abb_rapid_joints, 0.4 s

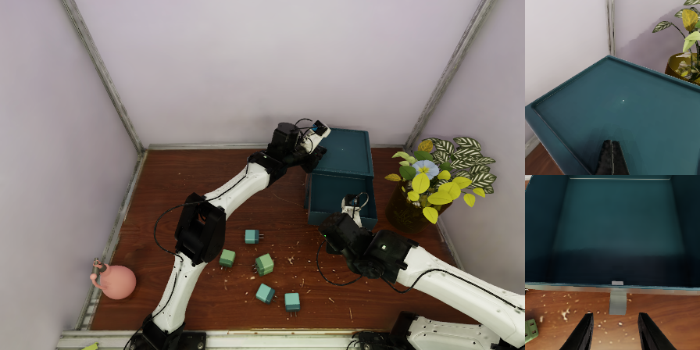R joints 49 65 53 -50 36 47, 248 -162 192, 70 -7 -71, -11 -99 -1, 39. L joints -38 133 120 -7 22 10, 503 -134 243, 49 -81 -32, -86 -51 -3, 0. Camera -122 48 893, 63 1 -78, 1 -100 0
T_ROB_R: MoveAbsJ [49.4,64.6,53.2,-49.7,35.9,46.7], vmax, fine, tool0;
T_ROB_R: g_MoveTo 39.4;
T_ROB_L: MoveAbsJ [-37.5,132.5,120.1,-7.0,21.6,10.1], vmax, fine, tool0;
T_ROB_L: g_MoveTo 0.0;

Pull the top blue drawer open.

T_ROB_R: MoveAbsJ [51.6,64.0,55.5,-54.1,38.2,49.8], vmax, fine, tool0;
T_ROB_R: g_MoveTo 40.2;
T_ROB_L: MoveAbsJ [-37.6,133.0,126.7,-17.0,20.8,10.5], vmax, fine, tool0;
